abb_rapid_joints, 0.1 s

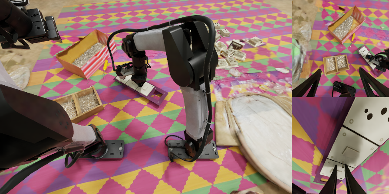R joints 35 119 90 -63 1 -48, 316 27 46, -2 -1 -100, 99 -12 -2, 15. L joints 29 76 99 -83 7 9, 252 314 329, 51 16 -85, 33 -94 2, 87. Camera -89 3 560, 53 -1 -85, 0 -100 1
T_ROB_R: MoveAbsJ [34.6,119.2,89.7,-62.5,0.6,-48.4], vmax, fine, tool0;
T_ROB_R: g_MoveTo 15.5;
T_ROB_L: MoveAbsJ [29.4,75.7,99.3,-82.5,6.5,8.7], vmax, fine, tool0;
T_ROB_L: g_MoveTo 87.1;

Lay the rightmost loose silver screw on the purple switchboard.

T_ROB_R: MoveAbsJ [34.4,113.6,92.1,-69.9,0.2,-48.7], vmax, fine, tool0;
T_ROB_R: g_MoveTo 23.2;
T_ROB_L: g_MoveTo 88.0;
